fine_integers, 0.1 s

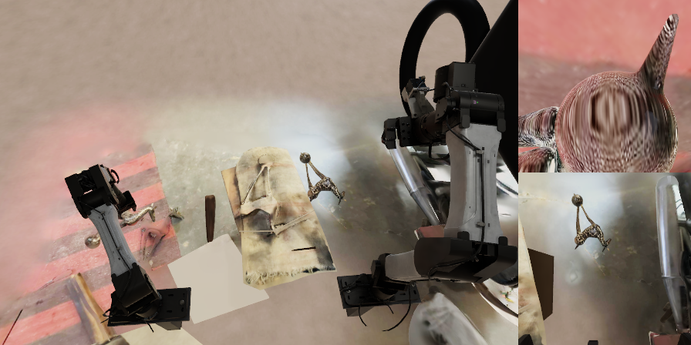R 278 -354 615, 50 -1 -87, 1 -100 1, 95. L 410 520 61, -8 -8 -99, 53 -85 2, 49. Camera -189 27 1196, 56 -3 -83, -7 -100 0
27775,-35442,61503,30283,130,8068,9460,41003,51969,6107,29679,8481,-1471,4918

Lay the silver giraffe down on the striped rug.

27770,-35435,61505,30286,130,8068,9460,39519,52048,3817,29804,8429,-2075,721
